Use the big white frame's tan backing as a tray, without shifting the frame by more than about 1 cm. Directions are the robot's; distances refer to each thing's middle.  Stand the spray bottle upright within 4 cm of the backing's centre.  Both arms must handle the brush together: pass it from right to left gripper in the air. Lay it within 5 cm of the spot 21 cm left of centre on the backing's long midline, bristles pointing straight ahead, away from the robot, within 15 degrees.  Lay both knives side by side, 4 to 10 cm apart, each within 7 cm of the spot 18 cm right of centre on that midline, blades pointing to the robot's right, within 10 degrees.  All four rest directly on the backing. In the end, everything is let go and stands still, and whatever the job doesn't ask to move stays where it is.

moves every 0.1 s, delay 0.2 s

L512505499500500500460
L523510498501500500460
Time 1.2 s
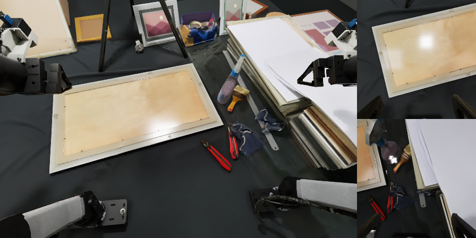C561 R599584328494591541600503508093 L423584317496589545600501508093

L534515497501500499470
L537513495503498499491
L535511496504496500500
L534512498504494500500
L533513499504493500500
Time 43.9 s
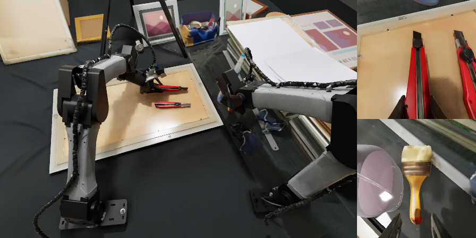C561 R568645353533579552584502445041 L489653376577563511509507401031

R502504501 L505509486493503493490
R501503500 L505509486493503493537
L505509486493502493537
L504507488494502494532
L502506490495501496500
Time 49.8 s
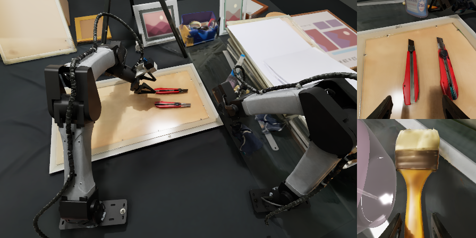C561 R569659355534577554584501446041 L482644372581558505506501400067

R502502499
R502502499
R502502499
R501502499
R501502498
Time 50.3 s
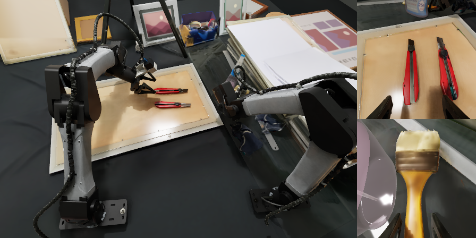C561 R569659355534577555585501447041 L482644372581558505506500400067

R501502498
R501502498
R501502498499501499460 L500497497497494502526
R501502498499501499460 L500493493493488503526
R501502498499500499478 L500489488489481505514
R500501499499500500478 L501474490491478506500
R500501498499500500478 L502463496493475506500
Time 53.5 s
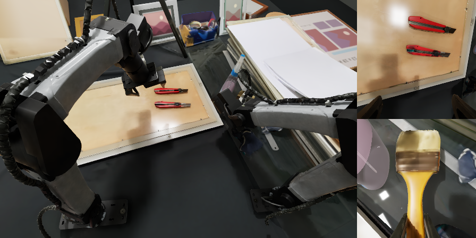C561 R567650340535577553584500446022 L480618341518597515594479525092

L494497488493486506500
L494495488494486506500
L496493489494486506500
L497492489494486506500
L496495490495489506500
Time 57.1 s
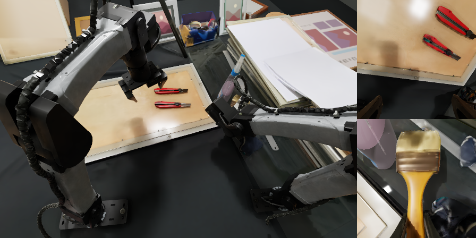C561 R559647329529579555587502450023 L479615334506600503585494553092

R496491463502500496490
R487490475503492497490
R478488486505487498490
R471487496506483499490
R464487502506481499490
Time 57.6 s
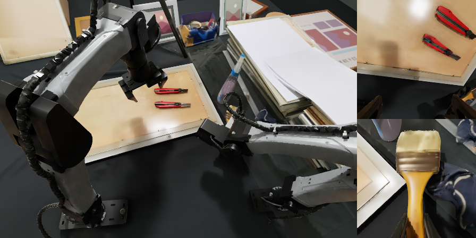C561 R552647315526579555590500457022 L479615334506600503585493553092

R460487506506480499490
R457488507506480499490
R458491506505479497490
R458494506505477497490
R457493506505475498490
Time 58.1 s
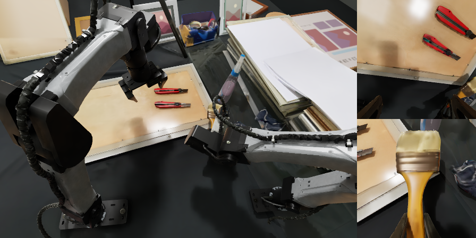C561 R535643314508577563599503483022 L479615334506600503585493553092

R454493505504473499490
R450493504503473499490
R447493504503473500490
R446493503503473501490
R447492502503473501490
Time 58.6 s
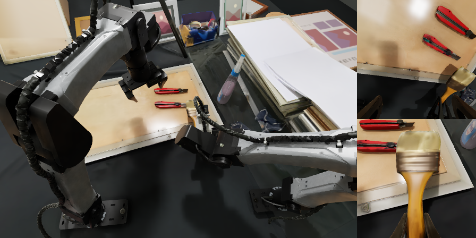C561 R520641315491575565599500514022 L479615334506600503585493553092

R449492502503474502490 L501509499497500501500
R453492501502477502490 L501517499495500502500
R459493501502480502490 L501522498494500503500
R470494501502486503490 L501520499494500503500
R475495501502488503490 L502522500494500503500
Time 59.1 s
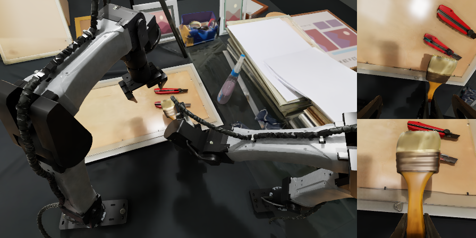C561 R505640316475575562592499539022 L479616334506600502585494553092

R478495501501490503490 L502523501494500503500
R477495502501491503490 L501523500494500503500
R478494503501492504490 L501522500494500503500
R480494503501493504490 L501520500494500503500
R482495503501493504490 L501519500495500503500
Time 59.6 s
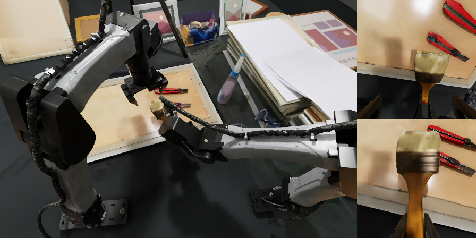C561 R498639316467575558585498552022 L479621333504600497585498553092

R482495503501494504490 L501519500495500503500
R482495503501494504490 L501519499495500503500
R485494503501495505490 L501517500495499503500
R488494504501497505490 L500515500495499502500
R491495504501498505490 L500513500496499502500
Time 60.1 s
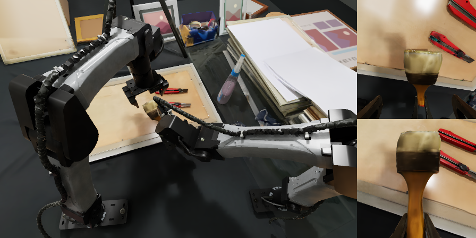C561 R494639315463575556582497558022 L479624333503600494585501553092

R492495504501499504490 L500511500497499502500
R492495504501499504490 L500510500497499502500
R492495504501499504490 L500510500497499502500
R493496503500499504490 L500509500497500502500
R494497502500500503490 L500506499
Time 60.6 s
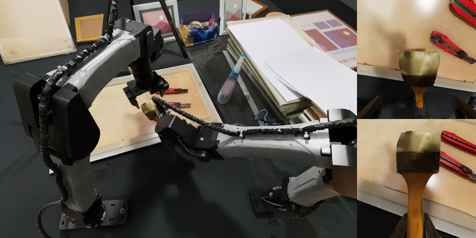C561 R493638315461574555581498559022 L479625333502600493585502553092

R497498502
R499499502
L499498500
L499498500
L499498500
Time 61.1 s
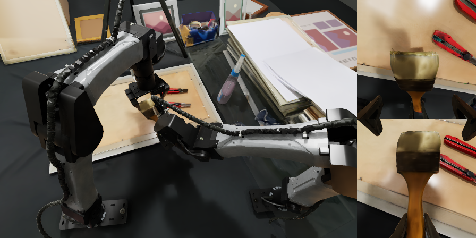C561 R491637316459573555580500560022 L479627333501600491585504553092

L499498500
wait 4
L501507500
L502517499
L502523498
L502525498
L503522502
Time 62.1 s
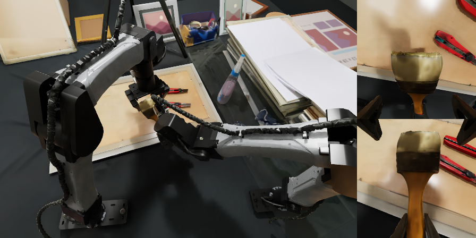C561 R491637316459573555580500560022 L479630332500599490585506552092

L503520503503500499500
L503513503503500499500
L502507503503501499500
L501503503
L500503501
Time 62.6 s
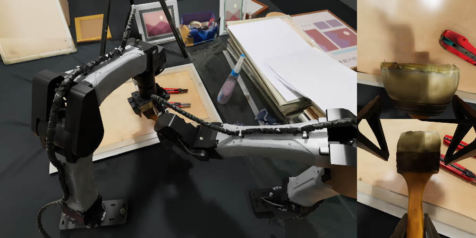C561 R491638316459573555580500559022 L480638332499599489585506552092

L500503500
L499502499
L500501499501500499460
L500499500501500499460
L500497500501500499460
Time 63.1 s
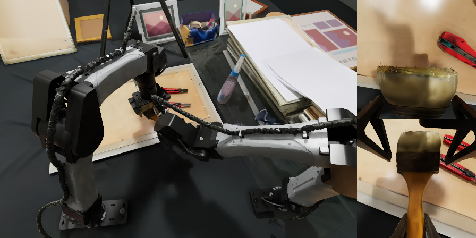C561 R492638316459573555580500559022 L480639332500599490585506552084

L500496501501500499460
L500496501501500499460
L500496500501500499460
R500499500500500500540 L501496500
R500499500500500500540 L501496500
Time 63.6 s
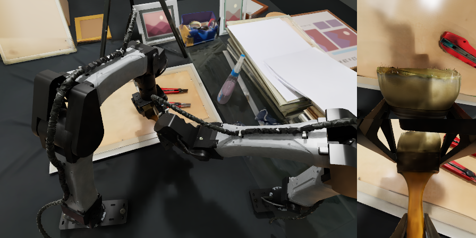C561 R492638316460573555580500559022 L479639332500599490585506552071

R500500500500500500536 L501497500
R501501499500500500505
R502502499
R502502499
R502502499
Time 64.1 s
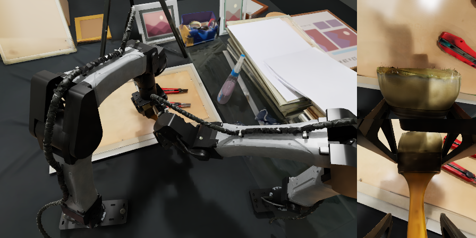C561 R491637316459572555580500559064 L480638332500600491585505552071

R502502499
R508493491
R514484484
R521475478
R525466476
R532471488503504500500 L488502501500503500490
R539483502505510499500 L476503502499505500490
R545496515507514497500 L464505503499507500490
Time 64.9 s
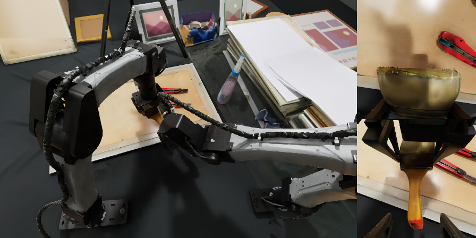C561 R496629312458571556581502559064 L480638332501600491585504552071

R544501521508515497500 L457504505500508500490
R545498527509516499500 L456503505500509500490
R542492530510516502500 L458502505501511500490
R539487530511516504500 L458503505501512500490
R537486530511516504500 L457504505501512500490
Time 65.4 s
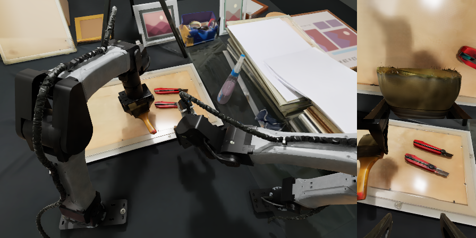C561 R513629318470567568590495544064 L465640334501599488589505546071

R537487529511516504500 L456504505501512500490
R537489529511516503500 L456504505501512501490
R538489529511515503500 L456505505501513501490
R538489528511515503500 L456506504500513502490
R538488528512515503500 L456507504500513502490
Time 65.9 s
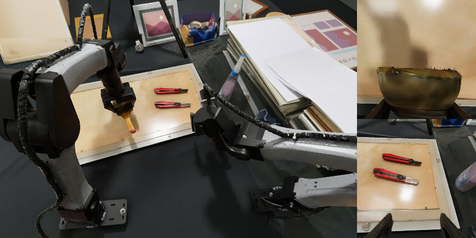C561 R526627329482559579597495526064 L449641336502599488593503537071

R537487528512515502500 L455508505499512502490
R536487528512514502500 L455510506498512501490
R537487528512514502500 L455511507498512501490
R537489527511514501500 L455514506497512501490
R537490527511514501500 L456514503496512501490
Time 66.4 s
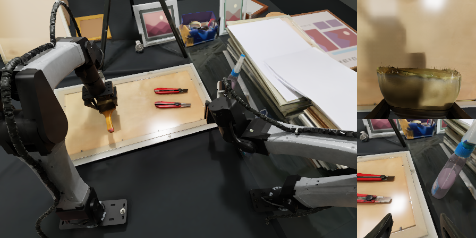C561 R543625341500548588600496502064 L431641339500600490597502525071

R536491527511514501500 L456513503496512501490
R536495526510514500500 L456513503496512501490
R524498517507509499500 L460518502496512501490
R511498508504505498500 L464523501495511501490
R502498502 L476530499494508500490
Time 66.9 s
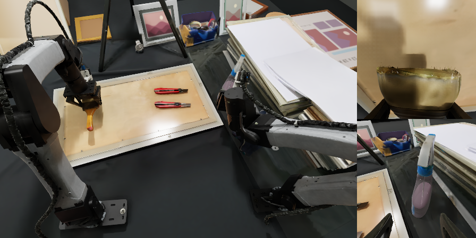C561 R557622352516537591598500483064 L414643341499600490599502514071

L486535500495506500490
L493534501496504500490
R500502499 L496532502497502501490
R500502499 L496527499497501501490
R500502499 L497522498497500501490
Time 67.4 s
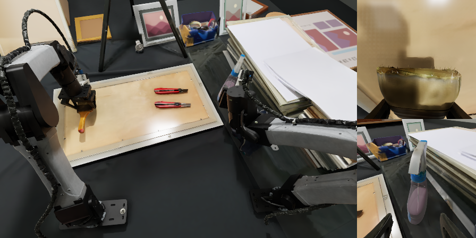C561 R558621353517535592598501481064 L409650342499599487600502507071

L497518497497500500490
L497516498497500500490
L498516497497500500524
L498516496496500500524
L498514496497500500521
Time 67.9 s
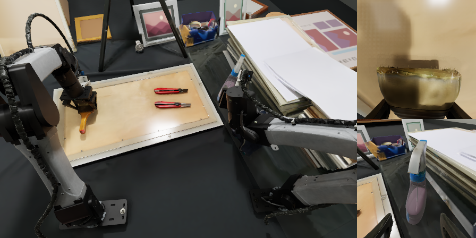C561 R558622353518535592598499481064 L408652342498599488600503507072

L498510497
L498505498
hold
L498495500
L499489500
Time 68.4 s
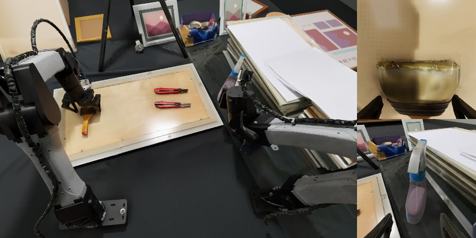C561 R558622353518535592598499481064 L408656341498599485600503506092

L500480500503500501500
L501470501507500501500
L500458500513500501500
L499446497518500502500
L496444494521500502500
